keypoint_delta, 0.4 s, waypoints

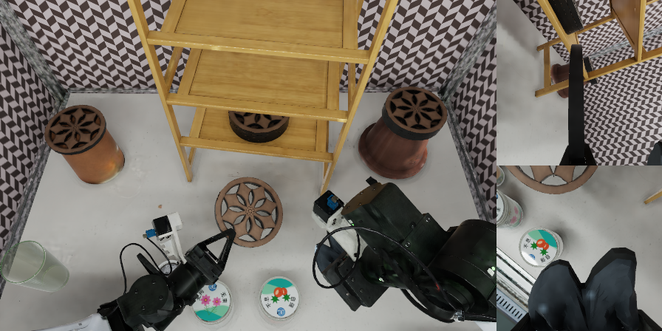R 146 567 158, -23 93 28, 75 -1 66, 73. L -45 645 228, 64 6 76, 32 -93 -19, 9. Camera 830, -1 86 51, 100 1 0

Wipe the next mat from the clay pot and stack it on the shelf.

R495496507528498529466499474 L527486501512487487521470487
